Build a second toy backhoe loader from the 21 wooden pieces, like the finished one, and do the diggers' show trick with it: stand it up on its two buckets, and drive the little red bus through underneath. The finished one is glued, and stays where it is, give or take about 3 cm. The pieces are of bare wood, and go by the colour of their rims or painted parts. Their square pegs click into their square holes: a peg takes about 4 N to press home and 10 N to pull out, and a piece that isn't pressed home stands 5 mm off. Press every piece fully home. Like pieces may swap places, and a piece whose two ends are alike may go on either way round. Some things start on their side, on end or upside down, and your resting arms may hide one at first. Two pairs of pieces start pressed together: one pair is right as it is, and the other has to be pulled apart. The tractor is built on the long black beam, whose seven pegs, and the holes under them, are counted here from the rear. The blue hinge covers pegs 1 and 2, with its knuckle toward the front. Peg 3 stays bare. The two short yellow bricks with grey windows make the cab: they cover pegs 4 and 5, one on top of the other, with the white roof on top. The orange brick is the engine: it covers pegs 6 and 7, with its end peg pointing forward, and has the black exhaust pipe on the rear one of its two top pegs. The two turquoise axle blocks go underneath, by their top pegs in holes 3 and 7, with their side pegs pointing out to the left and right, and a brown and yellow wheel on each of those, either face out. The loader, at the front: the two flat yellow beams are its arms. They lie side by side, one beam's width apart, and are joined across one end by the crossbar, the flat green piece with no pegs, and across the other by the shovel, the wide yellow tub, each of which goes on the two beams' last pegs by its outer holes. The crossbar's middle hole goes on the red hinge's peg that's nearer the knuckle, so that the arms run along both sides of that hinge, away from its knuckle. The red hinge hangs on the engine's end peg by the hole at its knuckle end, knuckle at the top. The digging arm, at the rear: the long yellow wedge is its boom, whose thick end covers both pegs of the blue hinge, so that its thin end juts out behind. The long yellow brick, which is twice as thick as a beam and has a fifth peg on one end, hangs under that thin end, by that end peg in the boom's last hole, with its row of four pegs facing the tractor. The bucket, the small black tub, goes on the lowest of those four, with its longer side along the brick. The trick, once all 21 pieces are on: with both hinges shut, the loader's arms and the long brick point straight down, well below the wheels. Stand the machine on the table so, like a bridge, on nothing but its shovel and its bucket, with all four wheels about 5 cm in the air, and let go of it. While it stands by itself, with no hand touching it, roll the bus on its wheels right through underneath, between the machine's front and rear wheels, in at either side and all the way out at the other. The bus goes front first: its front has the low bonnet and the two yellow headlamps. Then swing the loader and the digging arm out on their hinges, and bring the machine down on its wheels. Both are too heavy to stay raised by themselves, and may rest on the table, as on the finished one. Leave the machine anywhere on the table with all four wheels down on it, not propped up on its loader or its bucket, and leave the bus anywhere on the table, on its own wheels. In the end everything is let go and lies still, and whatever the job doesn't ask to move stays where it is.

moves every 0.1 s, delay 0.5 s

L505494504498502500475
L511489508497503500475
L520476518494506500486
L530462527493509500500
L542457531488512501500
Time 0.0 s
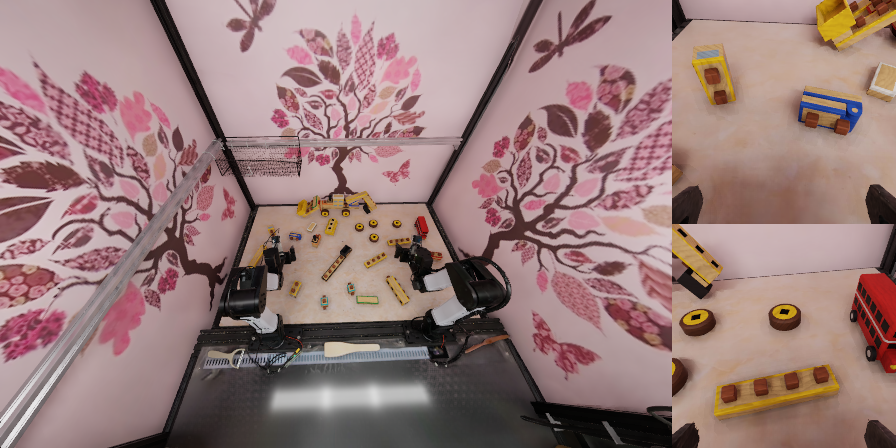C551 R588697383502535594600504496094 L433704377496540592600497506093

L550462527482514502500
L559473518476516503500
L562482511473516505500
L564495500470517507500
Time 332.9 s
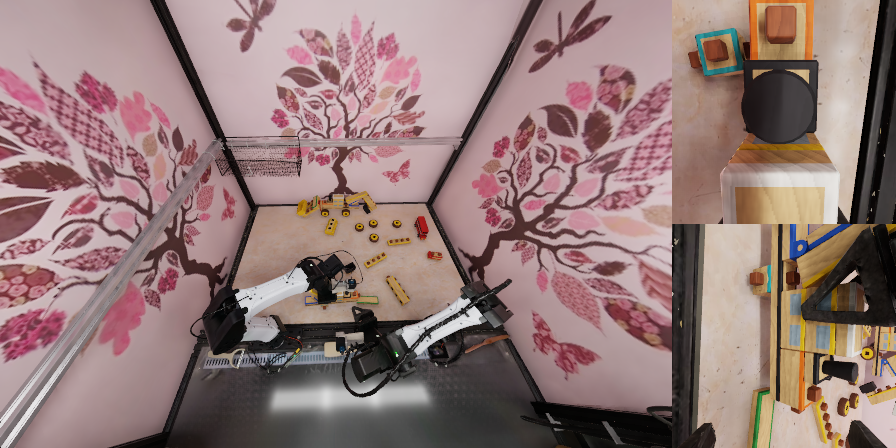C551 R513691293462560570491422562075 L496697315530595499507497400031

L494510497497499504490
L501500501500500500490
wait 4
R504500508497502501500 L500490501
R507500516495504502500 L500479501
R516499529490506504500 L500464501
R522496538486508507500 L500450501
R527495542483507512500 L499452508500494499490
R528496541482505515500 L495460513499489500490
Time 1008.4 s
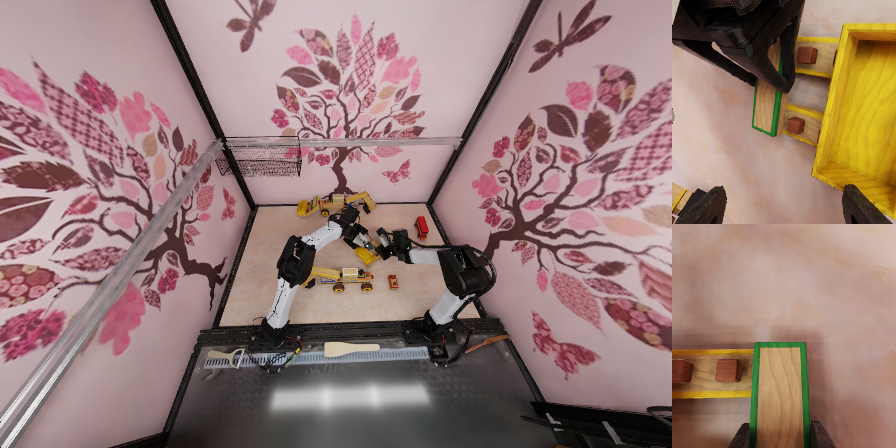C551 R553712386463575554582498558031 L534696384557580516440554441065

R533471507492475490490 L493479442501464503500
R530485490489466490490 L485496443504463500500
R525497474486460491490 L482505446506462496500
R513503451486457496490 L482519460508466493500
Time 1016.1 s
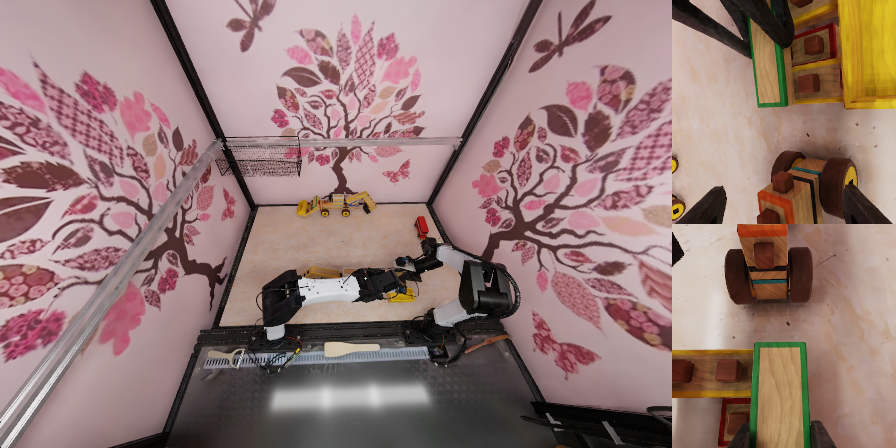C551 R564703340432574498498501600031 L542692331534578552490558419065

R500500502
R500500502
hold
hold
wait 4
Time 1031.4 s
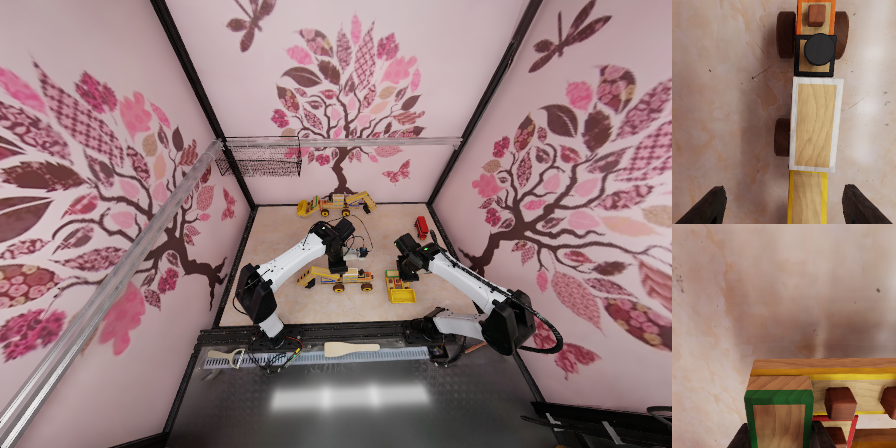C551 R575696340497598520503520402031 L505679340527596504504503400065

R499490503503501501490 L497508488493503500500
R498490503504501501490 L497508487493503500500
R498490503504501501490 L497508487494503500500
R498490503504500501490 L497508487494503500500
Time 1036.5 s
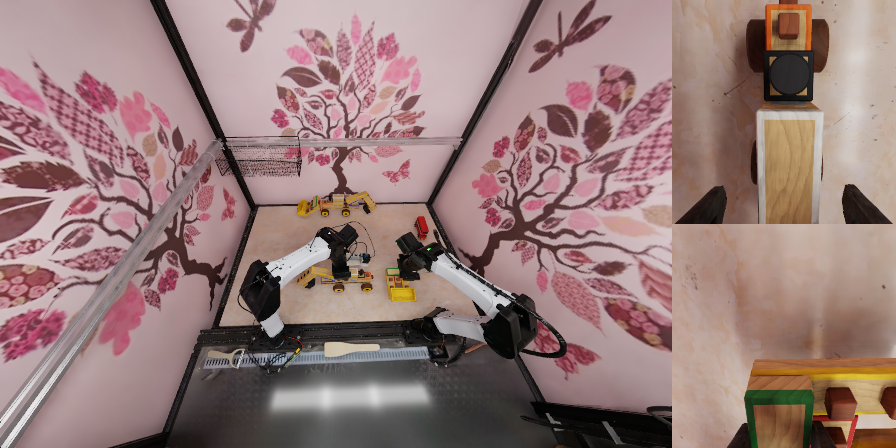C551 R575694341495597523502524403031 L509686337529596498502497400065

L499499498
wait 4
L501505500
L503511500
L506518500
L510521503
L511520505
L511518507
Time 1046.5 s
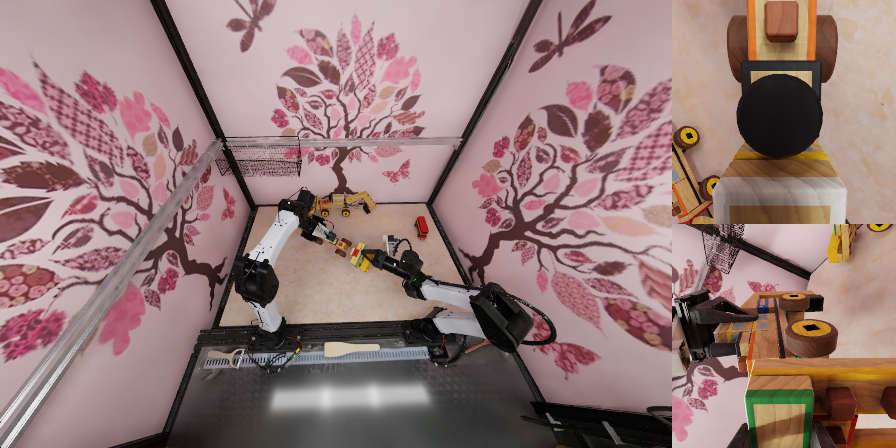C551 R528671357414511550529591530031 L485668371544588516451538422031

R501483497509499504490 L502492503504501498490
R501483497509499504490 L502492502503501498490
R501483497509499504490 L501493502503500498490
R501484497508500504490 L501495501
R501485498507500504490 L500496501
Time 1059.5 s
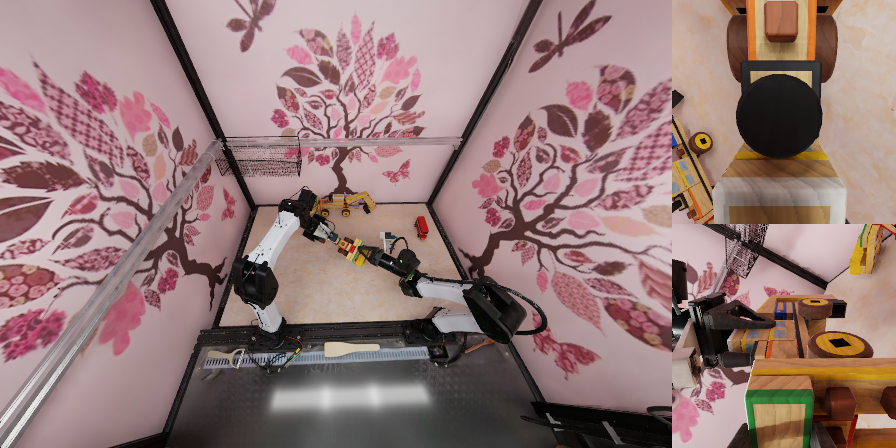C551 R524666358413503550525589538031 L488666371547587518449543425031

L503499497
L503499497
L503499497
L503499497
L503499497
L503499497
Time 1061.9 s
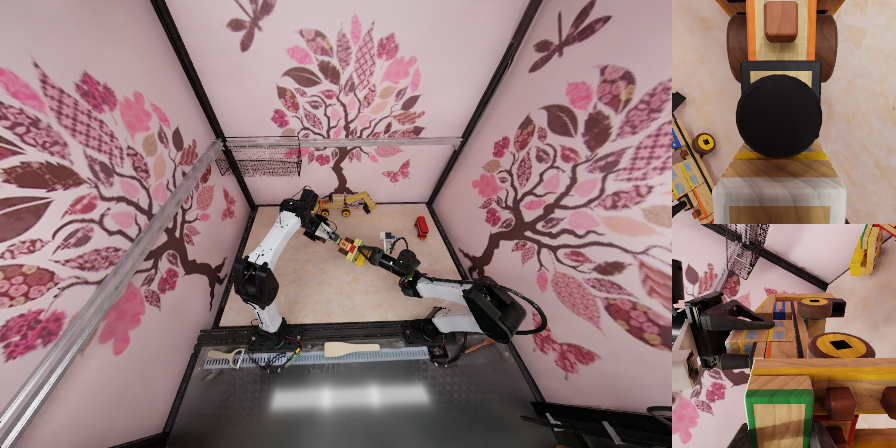C551 R524666358414502552525589538031 L489665371546587519448543426031

R496498502 L519497480492508490490
R498502501500500500490 L493504501498499500490
R498502501 L495504500
R498502501 L497504499
R498502501 L497504499
R498502501 L497504499
R498502501 L498504498
R499502500 L498504498
L498504498
L499504498
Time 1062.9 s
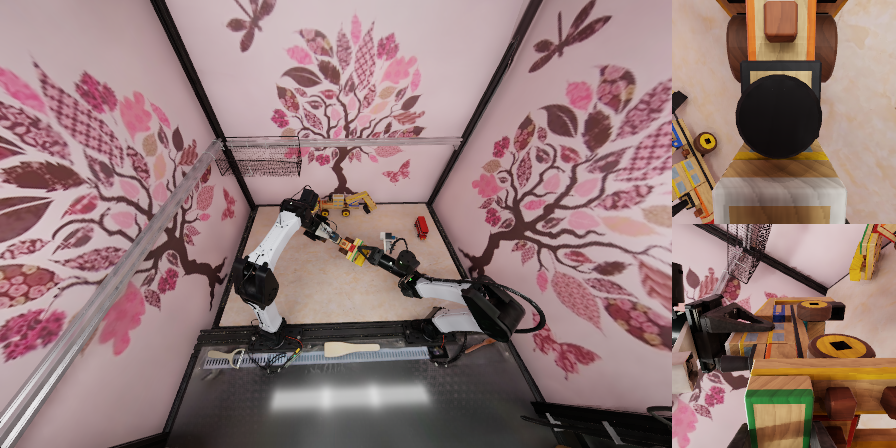C551 R524666358415501552525589539031 L489665371546587519448543426031

L499504498
L498504498
L499504498
L499504498
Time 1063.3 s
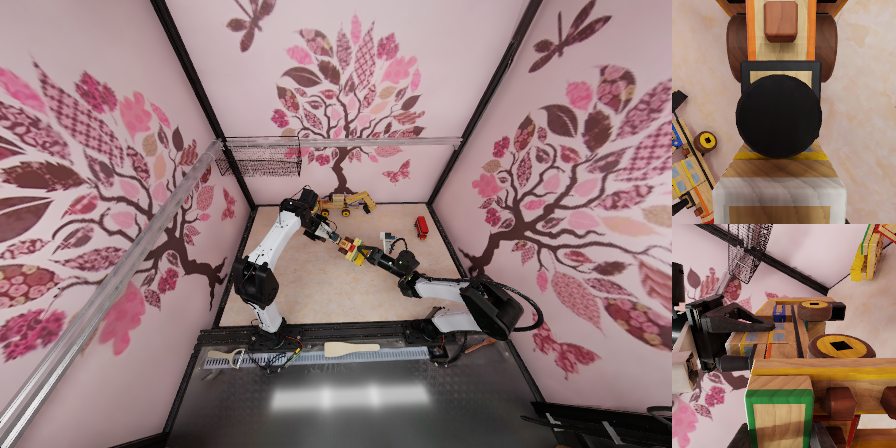C551 R524666358415501552525589539031 L489665371546587519448543426031

L499504498
R500501500500500500514 L499504498
R500501500500500500512 L499503498
R500501500500500500511 L499504498
R500508500497500498500 L499502502
R499511500496500497500 L499501505
R499513500495500497500 L498501507
R499513500495500496500 L498501507
R499513500495499496500 L498501507
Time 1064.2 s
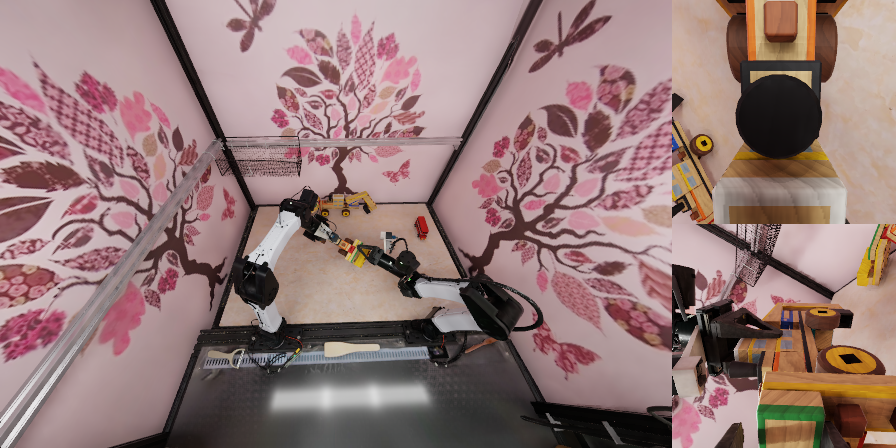C551 R524663358415497553523588542042 L489666369546587516447541426031

R506513495495499496500 L498501507
R513513490495499496500 L498501507
R524514484495499496500 L498501507
R530516479495499496500 L497502508502497500490
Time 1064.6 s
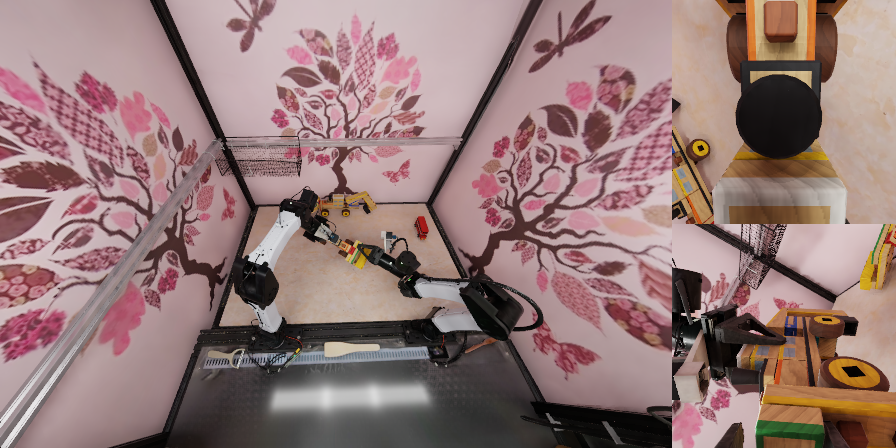C551 R524663358415496553522588542042 L489666369546587515447541426031

R528519481494499495500 L497503508499492501490
R521524483492498494500 L500504507496487501490
R511531490488498492500 L500504507492479501490
R504536496487498491500 L500503507489472501490
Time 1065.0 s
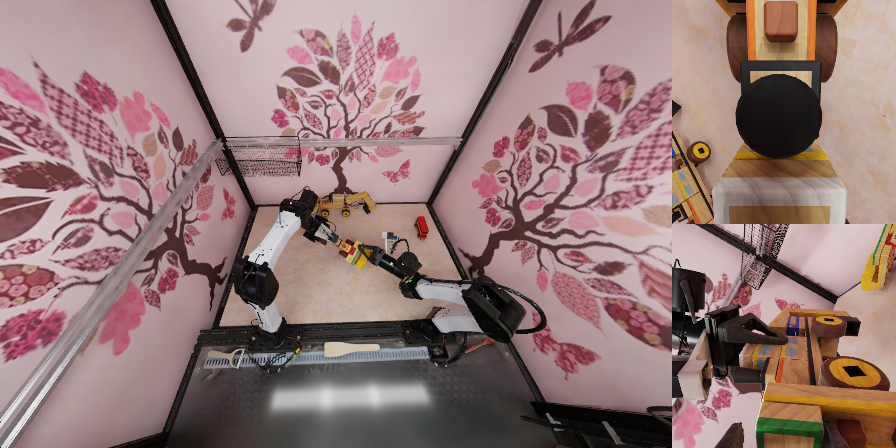C551 R527662356416495554522587543042 L490665368548587514447541426031

R500537499486498491500 L501502507488467501490
R500536500487498492500 L500500507487464501490
R501535500487498492500 L499497508488462501490
R501534500488499493500 L498495508489461501490
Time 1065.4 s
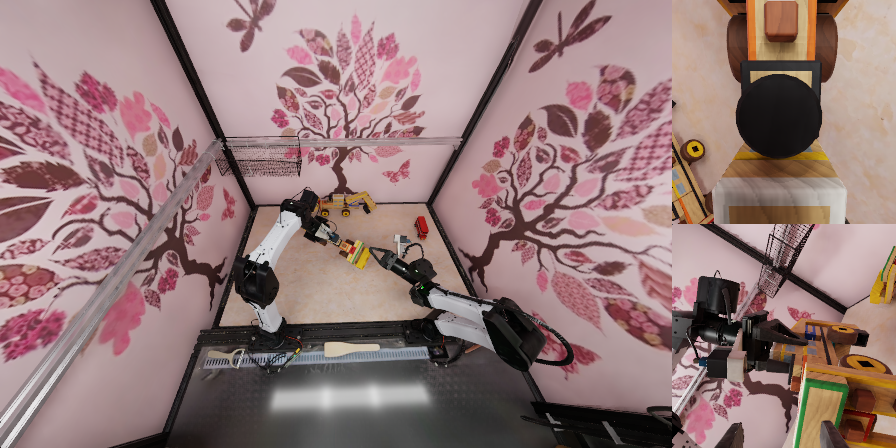C551 R535657351417488554519585549042 L489667369546588514453537420031

R501534501488499493500 L498495508490460501490
R501533501488499493500 L498496508490460501490
R501531501488499493500 L497497508491459501490
R501530501489499493500 L497498508492459501490
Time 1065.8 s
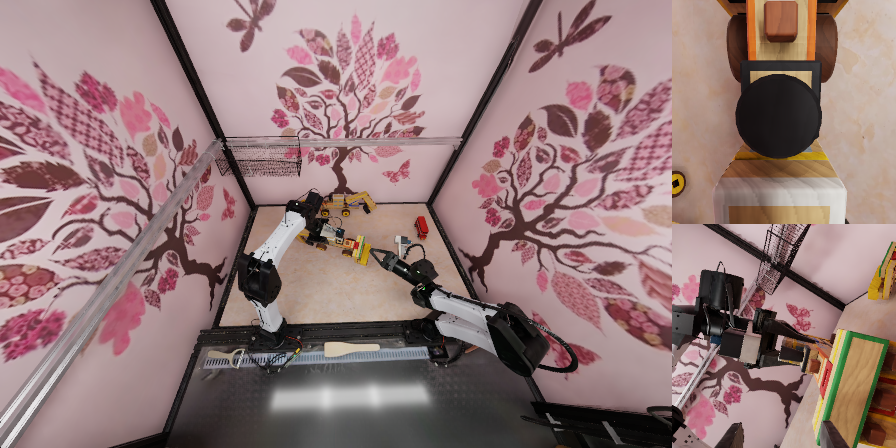C551 R535657350416490553520586548042 L491671369541590512477523405031

R501531501489499493500 L496497508493459502490
R501530501489499493500 L496497509494459502490
R501530501489499493500 L496496510496458502490
R501530501489499493500 L495496509497458502490
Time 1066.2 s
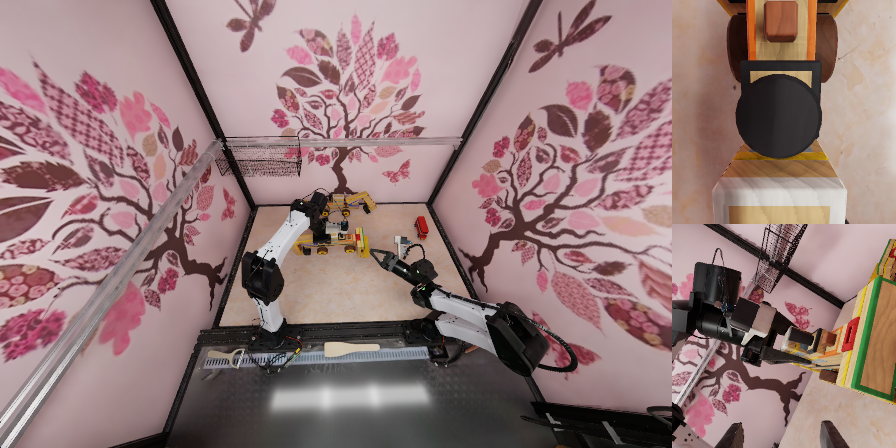C551 R535658350416491553520586547042 L492672369536592514507512401031

R501530501489499493500 L494496509497457502490
R501530501489499493500 L494496510498457502490
R501529501489500494500 L493496510499457502490
R500525500491500494500 L492497510500457503490
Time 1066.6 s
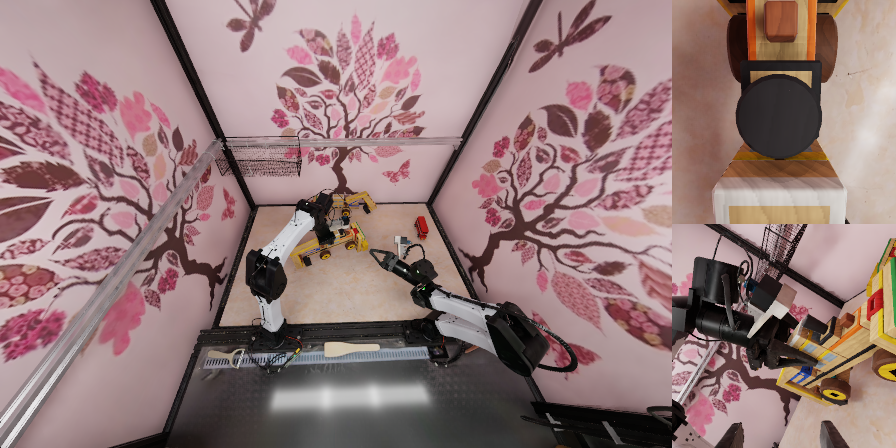C551 R535658350416491553520586547042 L493674368530594515541501409031

R500519500493500496500 L492496509502460503490
R500515500494500497500 L492495510503463503490
R500513500495500497500 L491495510504469503490
R500513500495500497500 L490495510505474504490
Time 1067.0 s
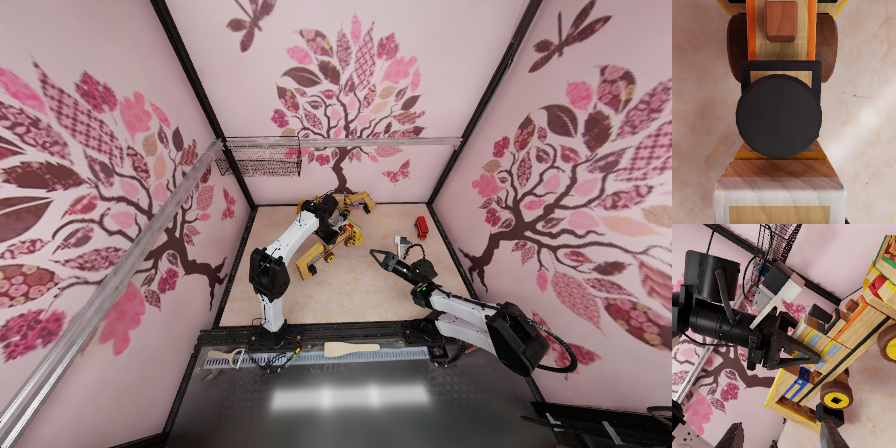C551 R535661350415494553522587545042 L494676368523596518574494433031

R500512500495500497500 L490495510505481505490
R500512500495500497500 L490496510506485505490
R500511500495500497500 L490497510506489505490
R500511500496500498500 L490497510506492505490
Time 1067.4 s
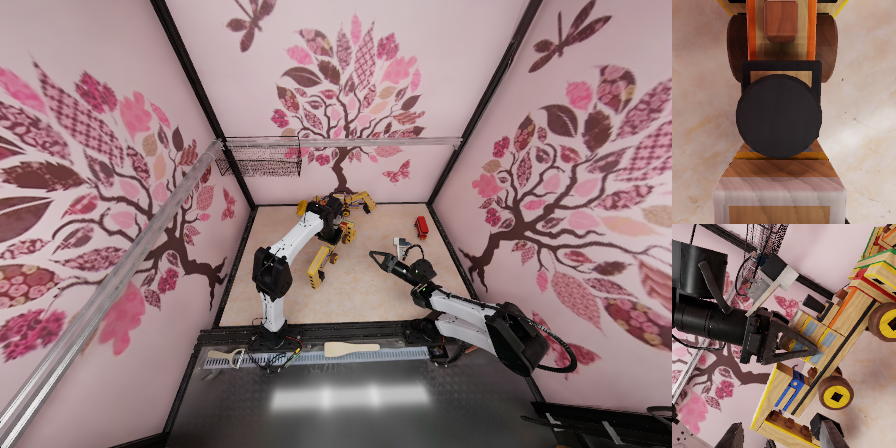C551 R535663350415496553523587543042 L495677368517596520591492460031

R500510500496500498500 L491499509506494505490
R500509500496500498500 L491501509506495506490
R500508500496500498500 L490501508506495506490
R500508500496500498500 L490500508506496506490
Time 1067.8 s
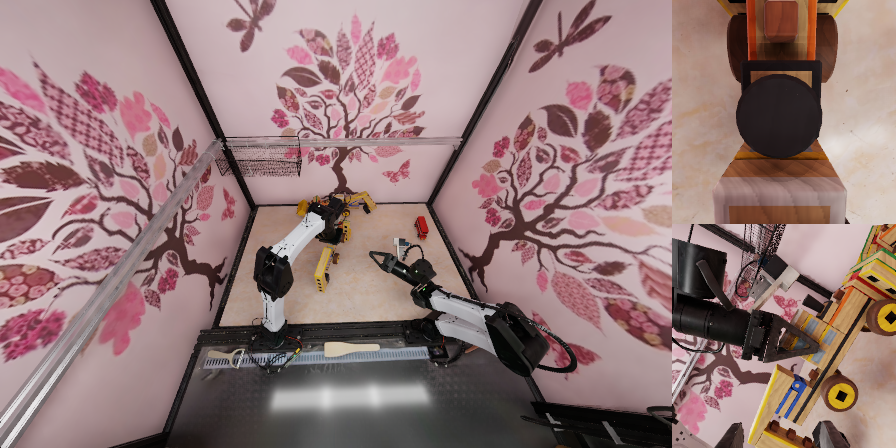C551 R535664350415497553524588542042 L495678368515597521596491472031

R500508500496500498500 L490499508506496506490
R500508500497500498500 L490497508506496506490
R500508500497500498500 L490496508506496506490
R500507500497500498500 L489497508506496506490
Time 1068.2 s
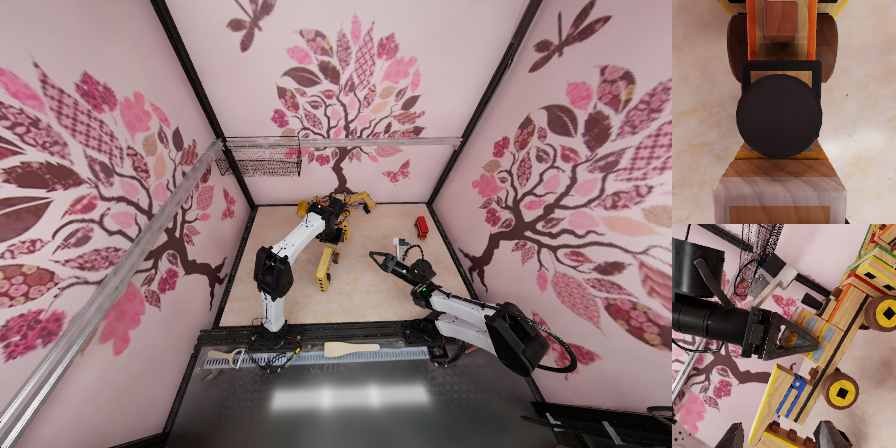C551 R535664350415498553524588542042 L496678368515596522596490474031

R500506500497500498500 L489496508506496506490
R500506500 L489497508506496506490
R500505500 L489497507506496506490
R500503500 L489497507506496506490
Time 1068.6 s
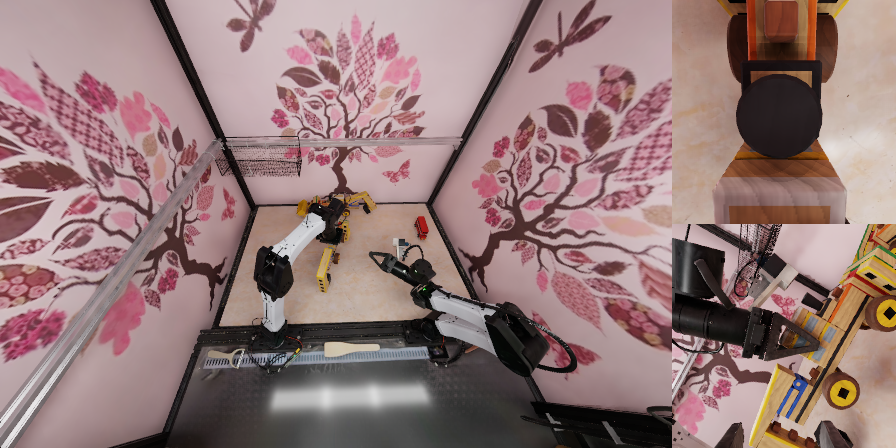C551 R535664350415498553524588541042 L496679368515596522596490474031

R500503500 L489496507506496506490
R500503500 L489495507506496506490
R500503500 L489495508506496506490
R500503500 L489495508506496506490
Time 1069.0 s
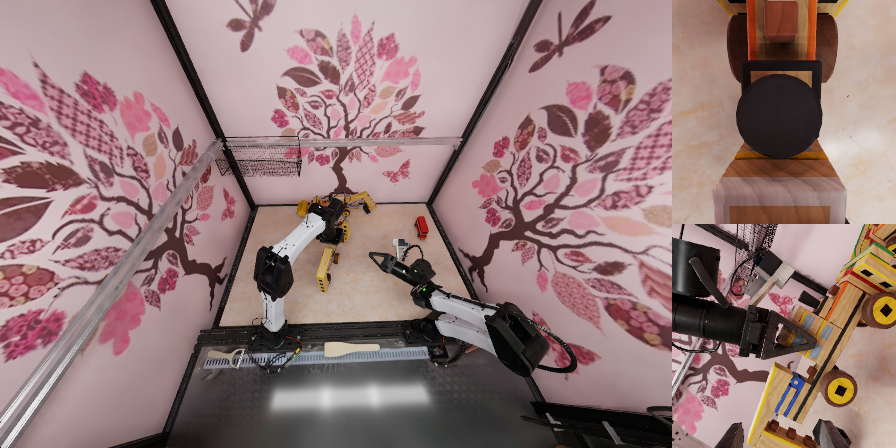C551 R535665350415500553525588540042 L496679368515596522596490474031

R500503500 L489495508506496506490
R500503500 L489495508506496506490
R500503500 L489495507506496506490
R500502500 L490495507506497506490
L492495506505498505490
L493495505504498504490
L494495504504498503490
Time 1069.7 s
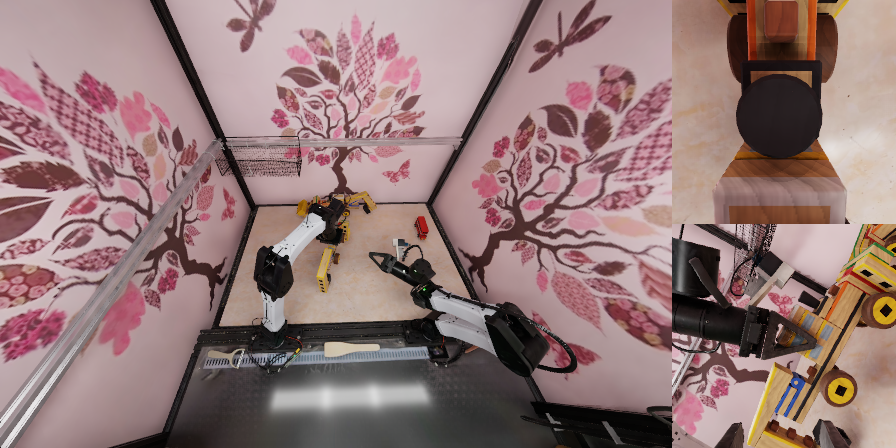C551 R535666350415500553525588540042 L495679369515596522596491475031

L494495504504498503490
L494495504504499503490
L494495504504499503490
L494495504504499503490
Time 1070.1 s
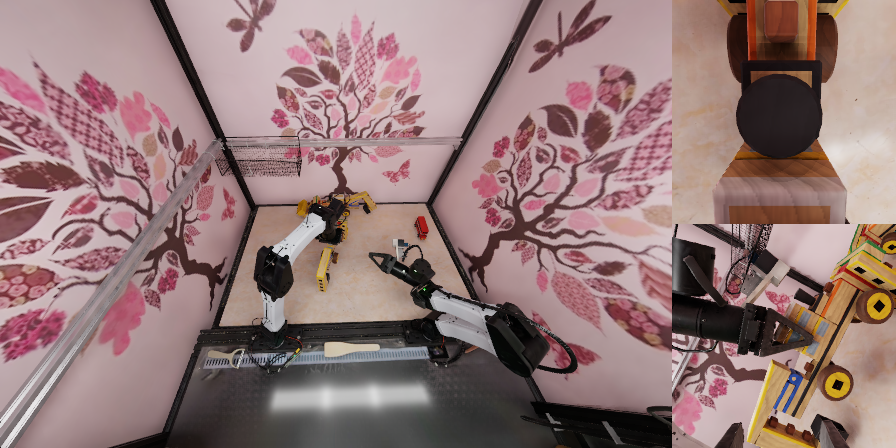C551 R535666350415502553526589538042 L494679369512596523597493476031

L494495504504499503490
L494495504504499503490
L495496504503499503490
L496496503503499502490
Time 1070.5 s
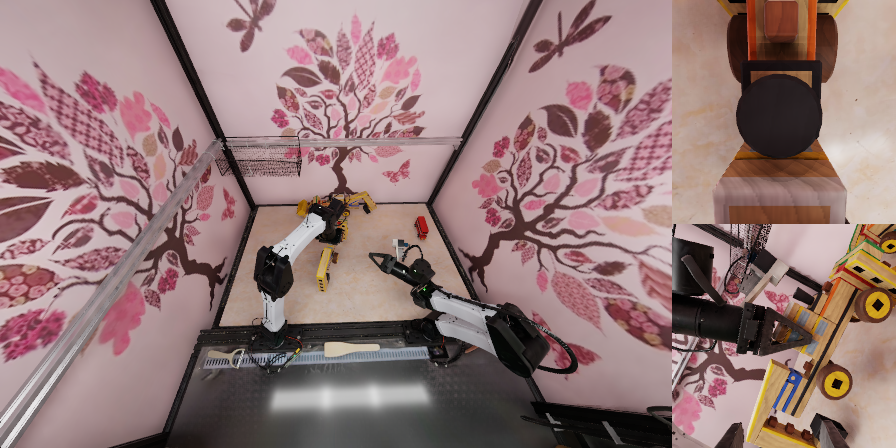C551 R535667350415502553526589538042 L494679369512596523597493476031

L497496502
L498496501
L499496500
L499496500
L499496500
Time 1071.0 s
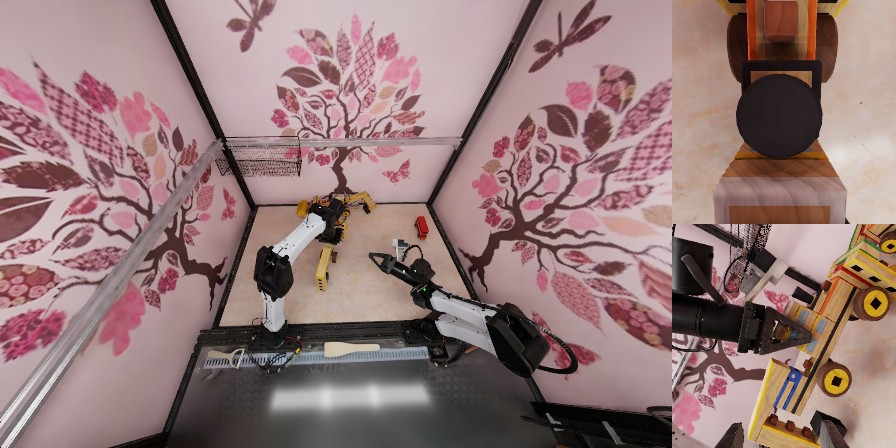C551 R535667350415502553526589538042 L493679370510596525597496477031

L499496500
L499496500
L499496500
L499496500
L499496500
L499497500
L499497500
L499497500
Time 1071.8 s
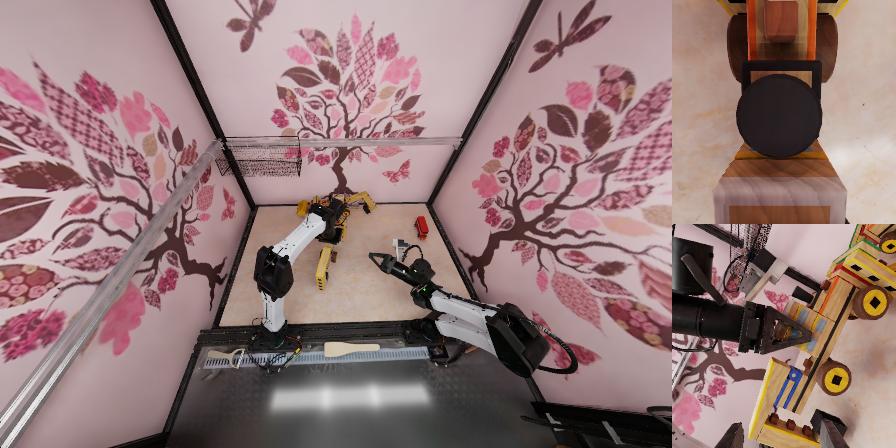C551 R535667350415502553526589538042 L493679370510596526597497477031

L499497500
L499497500
L499497500
hold
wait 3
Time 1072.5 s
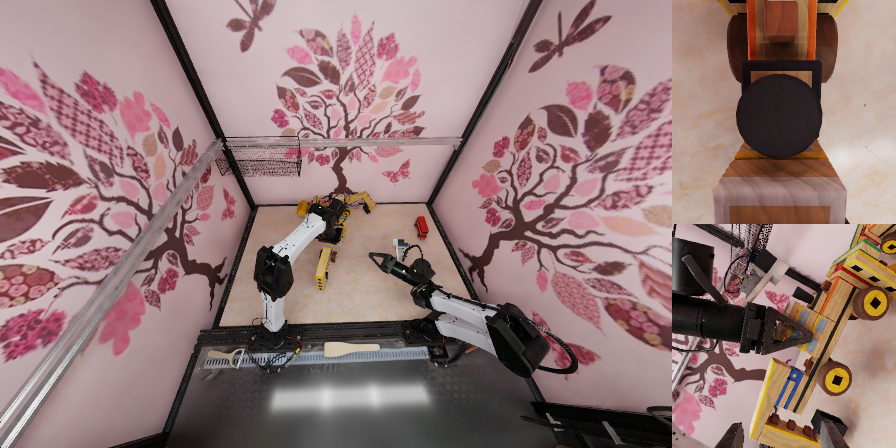C551 R535666350415502553526589539042 L493679370509596526597497477031

hold
L500503500
L500506500
L500508500
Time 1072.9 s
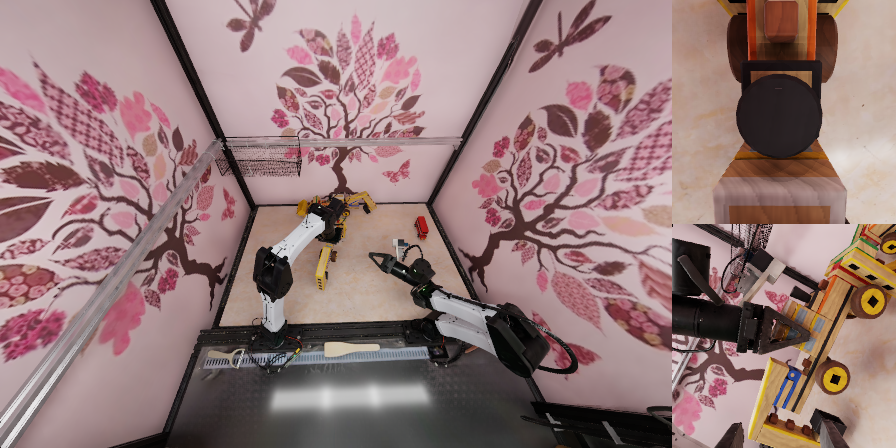C551 R535666350415502553526589539042 L493678370510596527597497477031

L500509500
L501507501
L501506501
L501506502
L501506501
L501506501
L501504501
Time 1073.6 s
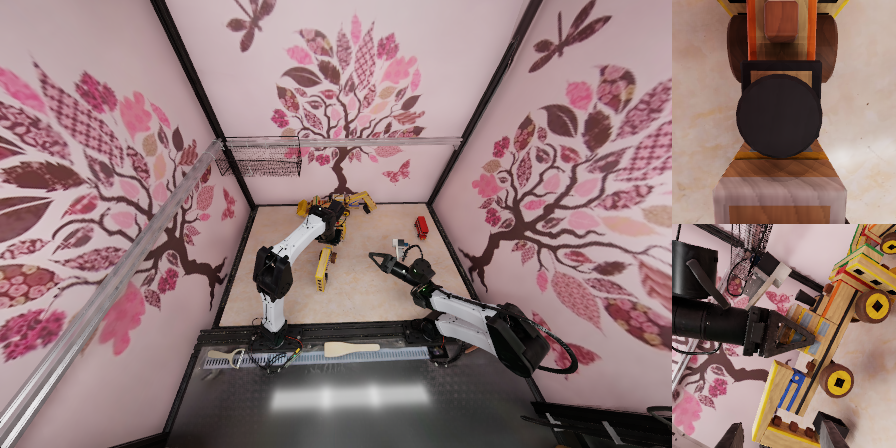C551 R535666350415502553526589539042 L493681370509596526597497477031

L501503501
L501504501
L501504500
L500505500
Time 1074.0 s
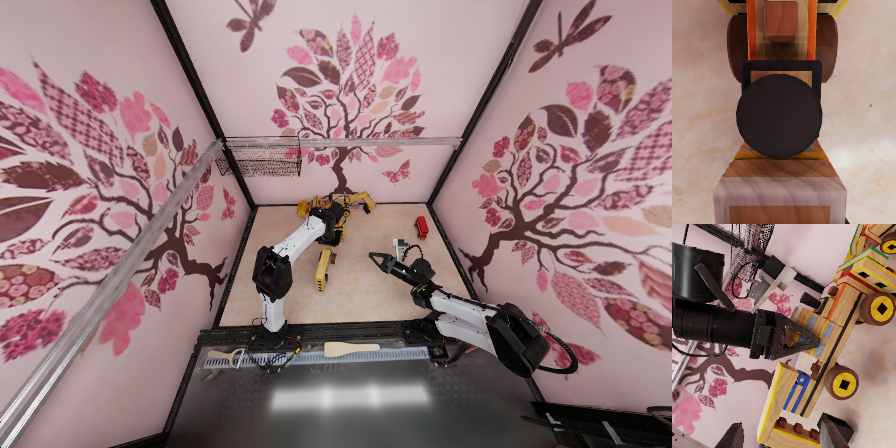C551 R535666350415502553526589539042 L493683370509596526597497477031

L500506499499499501490
L500507498
L499509497497500501490
L499510497497500502490
